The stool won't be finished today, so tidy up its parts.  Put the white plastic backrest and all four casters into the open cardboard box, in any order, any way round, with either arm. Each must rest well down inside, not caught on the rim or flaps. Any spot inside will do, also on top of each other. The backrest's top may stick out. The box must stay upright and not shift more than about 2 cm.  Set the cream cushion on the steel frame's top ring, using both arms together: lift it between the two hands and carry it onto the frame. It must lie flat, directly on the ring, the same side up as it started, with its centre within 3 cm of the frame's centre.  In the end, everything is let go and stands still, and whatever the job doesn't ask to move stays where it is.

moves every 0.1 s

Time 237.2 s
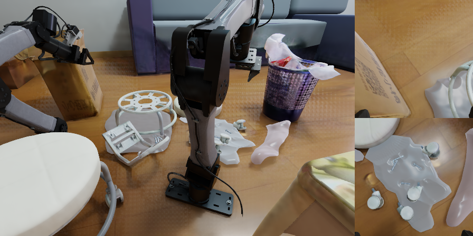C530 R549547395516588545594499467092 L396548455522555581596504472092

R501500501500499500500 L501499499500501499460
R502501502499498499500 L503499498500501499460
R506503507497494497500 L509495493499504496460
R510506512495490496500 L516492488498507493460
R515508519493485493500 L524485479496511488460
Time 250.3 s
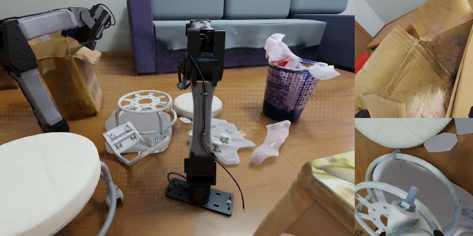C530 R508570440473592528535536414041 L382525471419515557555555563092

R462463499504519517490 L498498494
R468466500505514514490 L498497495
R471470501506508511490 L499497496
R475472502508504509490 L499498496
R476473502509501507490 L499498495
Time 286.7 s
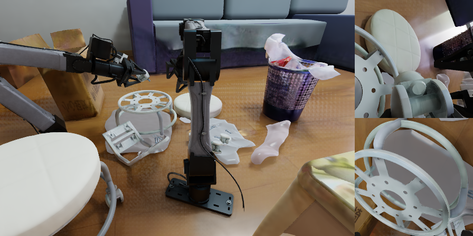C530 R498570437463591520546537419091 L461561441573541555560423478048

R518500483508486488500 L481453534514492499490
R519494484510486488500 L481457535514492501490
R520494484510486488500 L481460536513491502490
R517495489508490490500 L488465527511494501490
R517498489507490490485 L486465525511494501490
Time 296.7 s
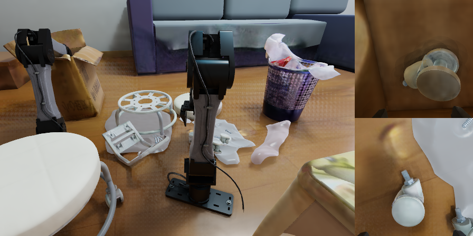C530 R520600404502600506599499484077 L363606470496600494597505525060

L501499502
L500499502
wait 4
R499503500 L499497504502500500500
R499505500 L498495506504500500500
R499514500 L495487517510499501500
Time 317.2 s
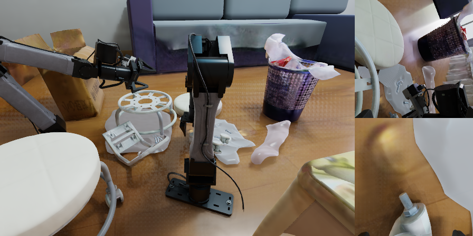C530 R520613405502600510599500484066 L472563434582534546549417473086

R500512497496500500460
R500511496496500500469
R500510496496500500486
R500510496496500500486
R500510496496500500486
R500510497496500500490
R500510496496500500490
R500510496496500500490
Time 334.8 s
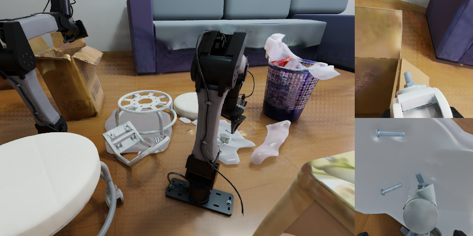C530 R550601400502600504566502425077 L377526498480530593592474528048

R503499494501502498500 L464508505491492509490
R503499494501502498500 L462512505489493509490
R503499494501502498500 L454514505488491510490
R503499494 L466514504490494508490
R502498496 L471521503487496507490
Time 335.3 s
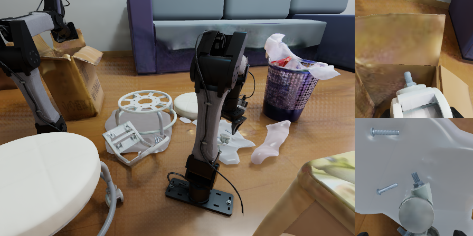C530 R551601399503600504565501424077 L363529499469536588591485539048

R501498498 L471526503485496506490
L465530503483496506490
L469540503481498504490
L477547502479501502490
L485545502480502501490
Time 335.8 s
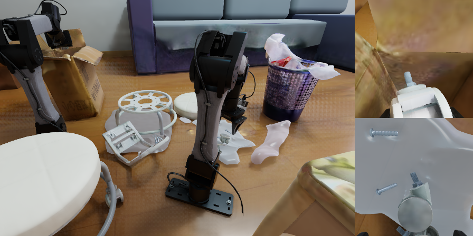C530 R551601399503600505565501424077 L351540500461549578589497546048

L492546502480504499490
L498548501481506497490
L501545501482506496490
L504548499482507494490
L507552497481507493490
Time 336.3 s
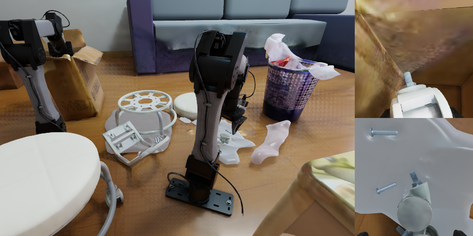C530 R551601399504600505565501424077 L350555500465564569591504542048

L507549496482507493490
L509552493481507492490
L511556490479507491490
L511555488479506491490
L512558485478506491490
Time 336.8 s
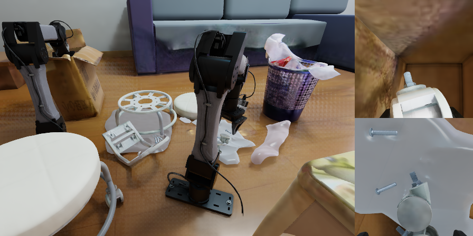C530 R551601399504600505565501424077 L352569499474577558593504537048

L514559481477507490490
L514557480478506491490
L516560476477507490490
L517561473476507489490
L517556473477506489490
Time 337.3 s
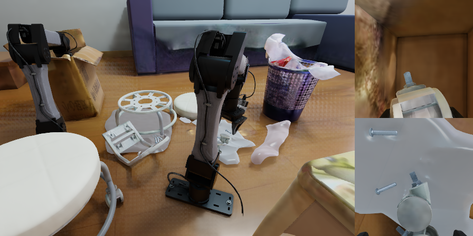C530 R551601399504600505565501424077 L355584495482588544595504531048

L517552473478506490490
L516546473479505490490
L516542473481505491490
L515538475482505491490
L514534476484504492490
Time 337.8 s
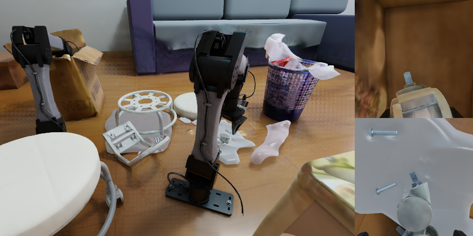C530 R551601399504600505565501424077 L358593491488593534596502527048

L513531478485504493490
L512530479486504493490
L512529479486503493490
L512529479486503493490
L512529479486503493490
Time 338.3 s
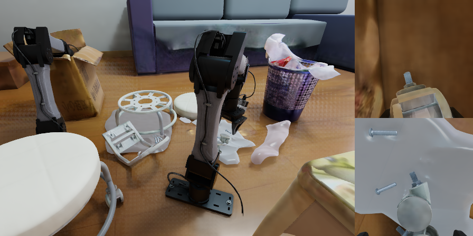C530 R551601399504600505565501424077 L359597490491595529597501526048

L511527480487503494490
L511525481488503494490
L510524481489503494490
L509521483489502494490
L509520484490502495490
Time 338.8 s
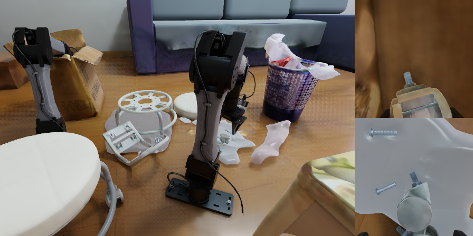C530 R551601399504600505565501424077 L359600488492596527597501525048

L509518485490502495490
L509518485490502495490
L508518485490502495514
L508518485490502495514
L508518485490502495511
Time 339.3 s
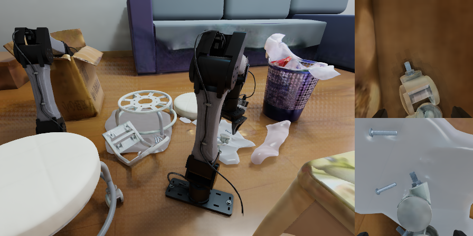C530 R551601399504600505565501424077 L359600488492596527597501525060

L508518485490502495500
L508518485490502495500
L508516486491502496500
L507510488493501497500
L504505491496501498500
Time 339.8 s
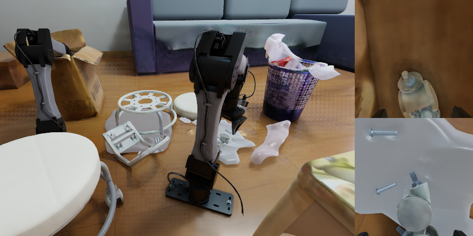C530 R551601399504600505565501424077 L361603487495598522597500524060

L502503493497500498500
L502503494497500499500
L503503494
L502503494
L501503494
L501503494
L502502495
L502503495
L501502495
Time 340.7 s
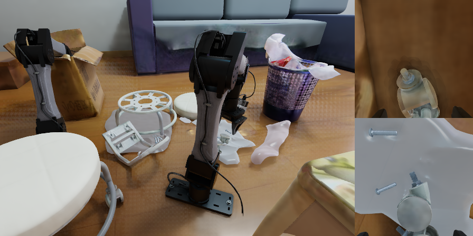C530 R551601399504600505565501424077 L361603486496598520597499524060

L500502496
L500502496
L501502496
L501502496
L501502496
L500502496
L500502496
L500502497
L501502497
L501502497
L501502497
L500502497
L500501498
L500501498
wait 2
R500503500 L499498501501500500500
R500506500 L498495503
R500516500 L495484511507499502500
R501525500 L492473519512498503500
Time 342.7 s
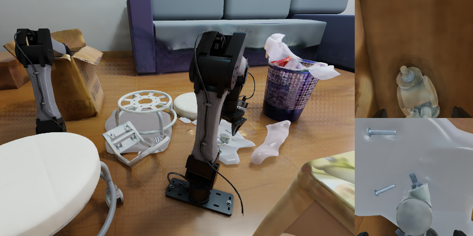C530 R551602398504600505565501424077 L361604485496598519597499524060

R501529501 L489461527517497505500
R502530503 L485449534522496506500
R503527504 L484444537524496507500
R503526505 L482436538527495508500
R502524504 L481431538529495508500
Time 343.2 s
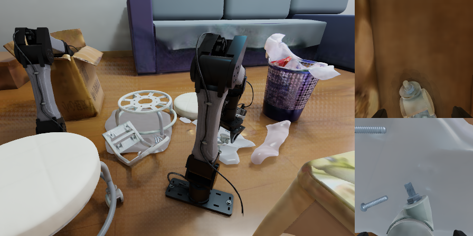C530 R551611398504600505564501424077 L359597491493595531597499524060

R502521503 L481432535528494508500
R501518502 L480428534529494509500
R501515501 L480425533529494509500
R500512500 L483435527525495508500
R499511499 L483437525524495508500
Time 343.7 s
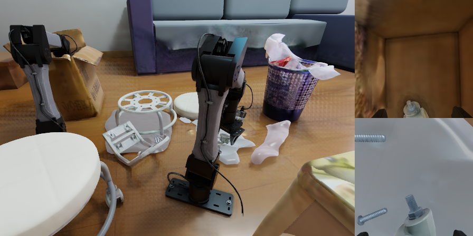C530 R551614399505600507564502423077 L357585498489588547597498526060

R499511498497499501500 L483432523525494508500
R499511498497499501500 L481423524527494509500
R498511497497499501500 L482428521525494509500
R498510497496499502500 L482428519525494509500
R498510497496499502460 L483425517525493509500
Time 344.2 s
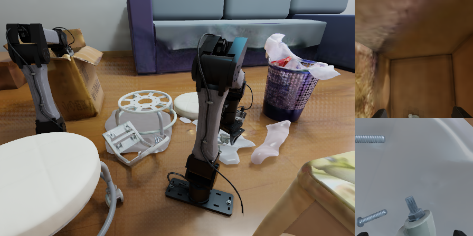C530 R551615399505600507564502423067 L355575503485580559596498527060

R498509498497499502460 L482418516527493510500
R499509499497499501468 L483424515525493509500
R499509498497499501482 L483425512525493509500
R498509498497499501483 L485421511526493509500
R498509498497499502483 L486429509524493508500
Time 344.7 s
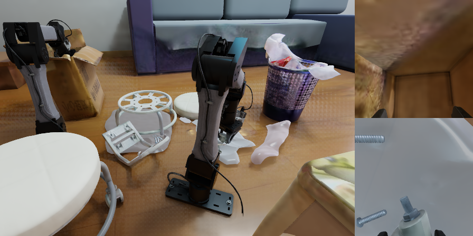C530 R551615399505600507564502423044 L353565505481571568596498529060

R498509498497499502490 L487420508526493509500
R498509498497499502490 L488427507524494508500
R498509498497499501490 L489425507524494507500
R498509498497499501490 L493418505527494507500
R498508498497499501490 L494424505525494506500
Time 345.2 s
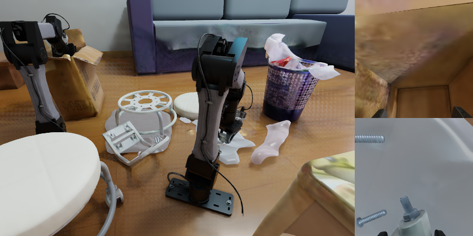C530 R551615399505600507564502423044 L352556506477563575595498531060

R498508498497499502490 L498416502528494507500
R498508498497499502490 L496426502524494506500
R498508498497499501490 L500422501526495506500
R499506498497499501490 L510420500527496504500
R499506498497499501490 L509426500525497504500
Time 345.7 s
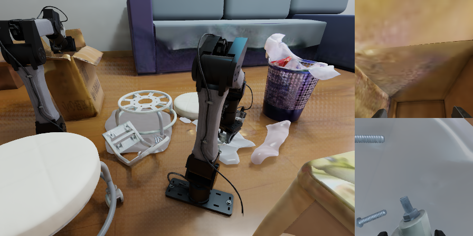C530 R551615399505600507564502423044 L354545507475552581595496532060

R499503499497499501490 L516422497527498502500
R499500500497499501490 L518421495528498501500
L514431495525497501500
R500490501 L522437493524499499500
R500480501 L527445492523500497500
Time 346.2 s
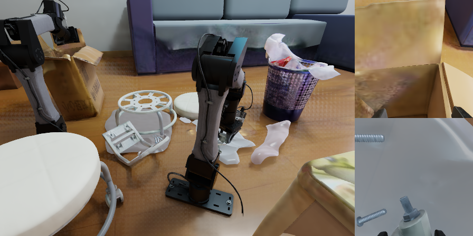C530 R551614399505600507564502423043 L362533506479540589596490528060

R500471502 L536449491522502495500
R500475501 L527450492521500496500
R496472501499500501490 L526451490520501494500
R493468502499501502490 L528455489519501492500
R492460505501502502490 L536459487518503491500
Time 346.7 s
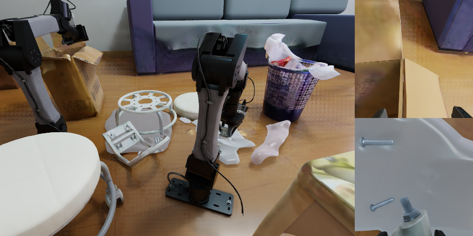C530 R552606400504600505563501423043 L377531504489536593596481519060

R494464505 L529460489518502493500
R486467511504503503490 L527462488517502492500
R480471517504504505490 L528463487516502491500
R476469525506506506490 L536466485515504489500
R480474522506506505490 L528463487515503491500
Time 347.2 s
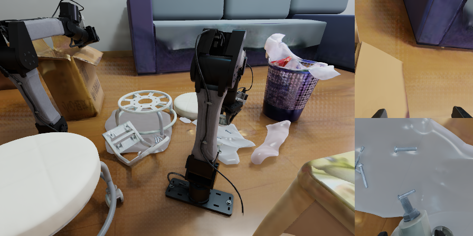C530 R550596406505599510561505421043 L391533501500535594596473510060

R477478522505507507490 L526465486515502490500
R473480523505508509490 L527467484514503489500
R470477530506508510490 L535471482513505488500
R474482526505507509490 L526467485514503489500
R473484524504507511490 L526467484513503489500
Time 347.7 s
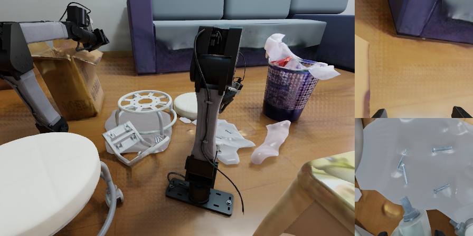C530 R543587416501598520553516417043 L406536496513535593593464501060

R470484523503508512490 L527469482512504488500
R466480528504508512490 L534472479511506487500
R470483523504506510490 L525470483512504488500
R469483521503506511490 L524470482511504487500
R467482520502507512490 L526471480511505487500
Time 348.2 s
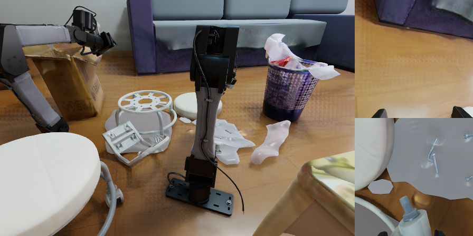C530 R535581424495596526544525414043 L418540489524536590590456494060

R463478524503507514490 L533474476510507486500
R467483519503505512490 L526471481510505487500
R466483517502506513490 L524471481509505486527
R464483516501506513490 L525472478509505485527
R459478520502506514490 L531476473508507484514
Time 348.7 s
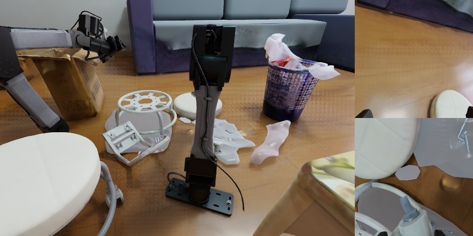C530 R524575431487594531534534412043 L430545481536538585585449487087

R465482516502504512490 L524473478509505486500
R465482513501505513490 L522472479508505485500
R463482512499505514490 L522473477507506485500
R457478515500505516490 L528477471506508484500
R462482512500503514490 L522474477507506485500
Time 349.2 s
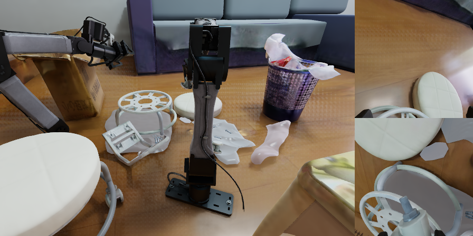C530 R514568436479591536525540412043 L440549472546539580580443482087

R462485507499502513490 L521475475506506485500
R461486505498501512490 L522475473505507484500
R456484506498500513490 L526478468503508483500
R462487505498500511490 L520475475504506484500
R466491501498498509490 L519476475504506484500
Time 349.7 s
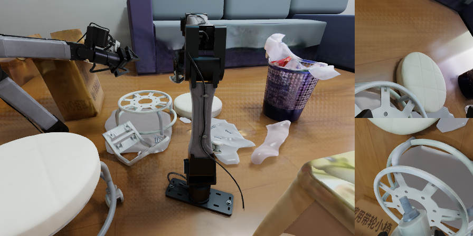C530 R502563438470588537518544412043 L449555461557541571574436478087

R469494498498497507490 L519478472503507484500
R466495497498495506490 L523480465502509483500
R470495499499495506490 L518476473503507484500
R477495500499496505490 L517476473502507484500
R483497501499497505490 L517478471501507484500
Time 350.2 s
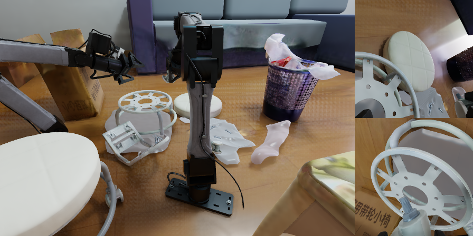C530 R494562437466587535519543412043 L456560448566543561567430476087

R485497501499497504490 L520482464499509483500
R485497501499496504490 L515478472500507484500
R486497501499497504490 L516478478500505484500
R488497502500497504490 L517477481501505484500
R488498502500497503490 L518479480501505485500
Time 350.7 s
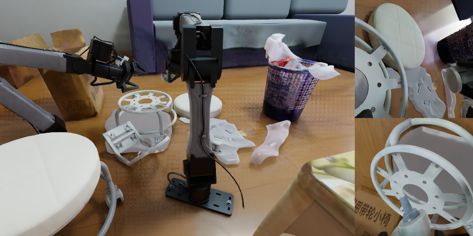C530 R494561437466587535519543412043 L462565437574544551562425476087

R488498502500497503490 L516478484501504485500
R488498502500497503490 L516475493502503486500
R489498502500497503490 L516475499503501487500
R489498502500497503490 L516476502504501488500
R491498502500498503490 L516477502504501488500
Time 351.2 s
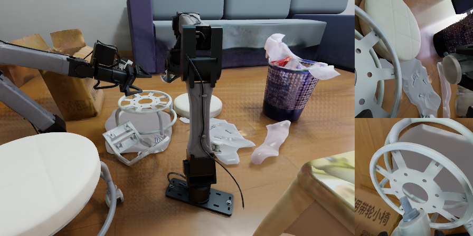C530 R493562437465587534520543412043 L466568434577544546558422477087

R492497502500498503490 L515474503504500488500
R493497502500498503490 L515474502504501488500
R493497502500498503490 L514474503505500488500
R493498502500498503490 L513472504505500488500
R493498502 L511470503505500488500
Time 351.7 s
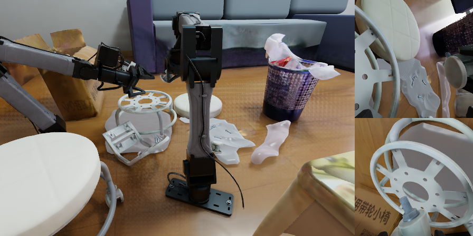C530 R492561437465587534520543412043 L469570434577544546558422477087

R493498502 L509470503505500489500
R494498502 L508469502505500489500
R494498502 L508469502505500489500
R494498502 L508469502505500489500
R494498502 L508469502505500489500
R494498502 L508468502505500489500
R494498502 L508468502505500489500
R494498502 L507470502505500489500
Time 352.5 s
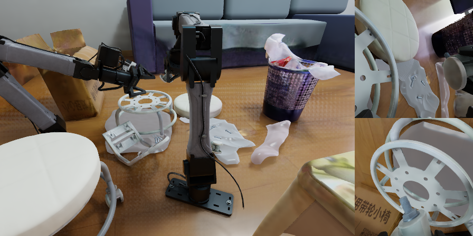C530 R492561437464587534520543412043 L470570434578543546557421477087

R494499501 L507471502505500490500
R496499500 L506472502505500490500
R497499499 L506473502505500491500
R498499500 L506473502504500491500
L505474501504500491500
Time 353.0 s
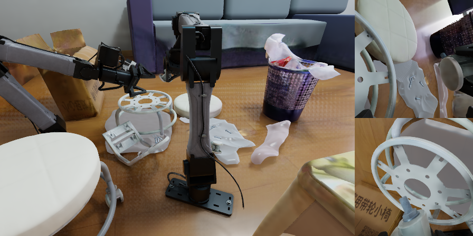C530 R491561438462586534520544412043 L470569434578542546556421477087

L505474501504500491500
L505474501504500491500
L505474501504500491500
L505474501504500491500
L505475501504500492500
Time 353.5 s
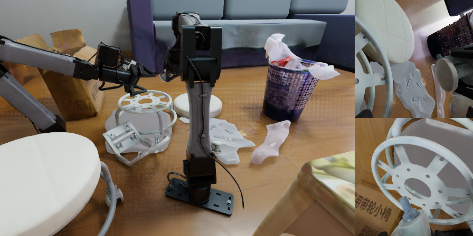C530 R491561438462586534520543412043 L471567435579539546554419476087

L504479501504500493500
L502483501503500495500
L501486501502500496500
L500488501502500497500
L500488501502500497500
L500489501502500497500
R498501500 L500489501502500498500
R496502499 L500489501
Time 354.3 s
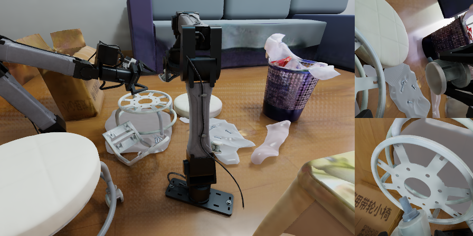C530 R490561438462586534521543412043 L471565435581536547551418475087

R490505498500498500490 L500489501
R484508498500496500490 L500490501
R479510496500495500490 L500490501
R478512496500495500490 L500491501
R484511498500497500490 L500491501
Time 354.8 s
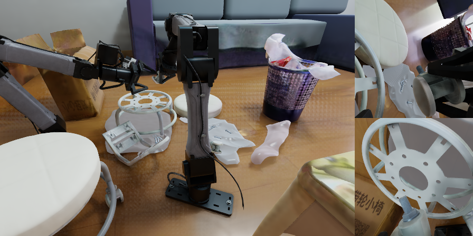C530 R483563435460587530527542414043 L471565435581536547551418475087

R487507499501498500490 L500491501
R489505500501498500490 L500491501
R490505499 L500491501
R492505500501498500490 L499492500
R493505500 L499495500
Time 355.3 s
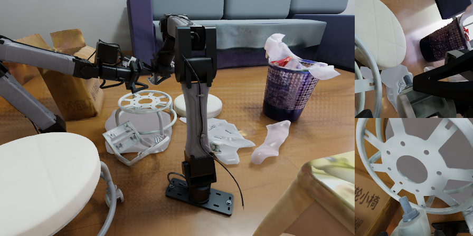C530 R478563434458586528531543415043 L472563435581535547550418474087

R494505500501499500490 L499497500
R492505500 L499497500
R493505500501499500490 L499497500
R495505500 L499497500
R497505501 L498497500
